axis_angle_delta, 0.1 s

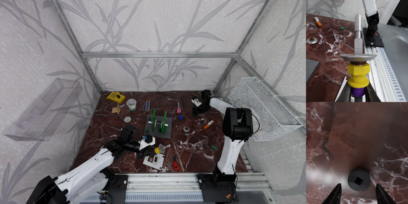R 466 -307 37, 26 8 -96, 32 -95 1, 54. L 129 49 157, -12 -92 -38, -98 4 20, 22. Camera -51 61 800, 64 -1 -77, -1 -100 0

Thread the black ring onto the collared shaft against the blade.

right position: 0.4 0.1 -1.2; rotation: 0.65 -0.65 -0.38 1.5; gripper: 5.4
left position: 0.0 0.0 0.0; gripper: 1.1
